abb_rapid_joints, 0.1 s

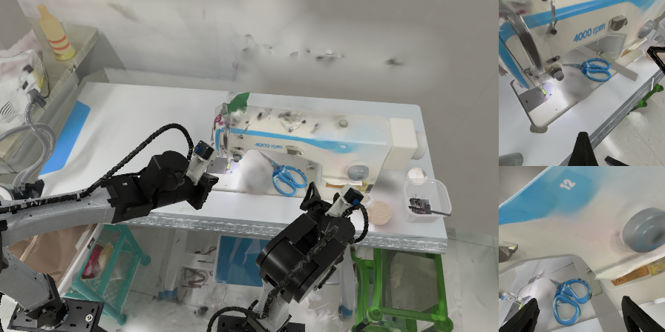R joints -38 98 18 71 -41 25, 347 -386 87, 99 5 -11, -2 -87 -50, 79. L joints -51 92 64 -7 -7 -11, 311 -105 156, 61 -56 -56, -63 -77 9, 0. Camera -164 -241 931, 56 6 -83, 10 -99 0
T_ROB_R: MoveAbsJ [-38.3,97.8,17.7,71.3,-40.7,24.6], vmax, fine, tool0;
T_ROB_R: g_MoveTo 78.6;
T_ROB_L: MoveAbsJ [-51.3,91.6,64.4,-6.9,-7.1,-11.0], vmax, fine, tool0;
T_ROB_L: g_MoveTo 0.0;

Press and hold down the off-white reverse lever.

T_ROB_R: MoveAbsJ [-45.0,105.3,25.2,75.9,-46.6,31.4], vmax, fine, tool0;
T_ROB_R: g_MoveTo 77.7;
T_ROB_L: MoveAbsJ [-54.6,107.5,68.5,17.8,-4.6,-5.0], vmax, fine, tool0;
